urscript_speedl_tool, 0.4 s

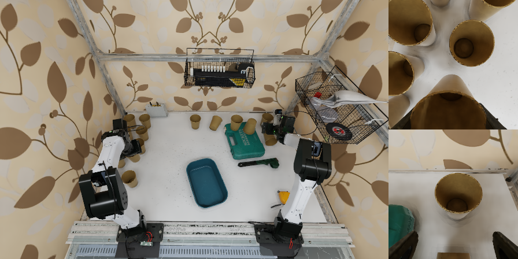R 465 803 681, 0 56 83, 100 2 -2, 93. L -325 757 456, -10 95 29, 93 -2 38, 69. Camera 883, 0 78 63, 100 0 0

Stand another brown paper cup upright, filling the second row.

speedl(in_tool([0.001, -0.001, 0.001, -0.02, 0.01, 0.01]), a=5) # right
rq_move(0) # right
speedl(in_tool([0.000, 0.000, 0.000, 0.00, -0.01, 0.01]), a=5) # left
rq_move(98) # left
